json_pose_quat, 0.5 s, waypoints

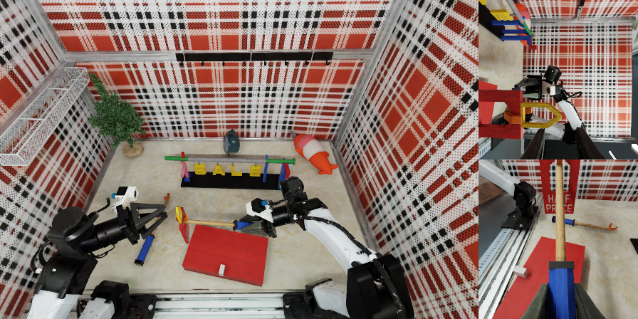R 196 -82 187, -10 93 -35, 99 10 0, 24. L 166 141 329, 45 -89 -5, 1 -5 100, 32. Camera -124 -61 882, 65 -1 -76, -1 -100 0
{"right": {"position": [0.196, -0.082, 0.187], "rotation": [0.424, -0.550, -0.609, -0.382], "gripper": 0.024}, "left": {"position": [0.166, 0.141, 0.329], "rotation": [0.668, 0.707, 0.162, 0.164], "gripper": 0.032}}

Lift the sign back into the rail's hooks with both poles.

{"right": {"position": [0.197, -0.082, 0.189], "rotation": [0.422, -0.548, -0.611, -0.385], "gripper": 0.000}, "left": {"position": [0.153, 0.154, 0.334], "rotation": [0.668, 0.710, 0.149, 0.165]}}
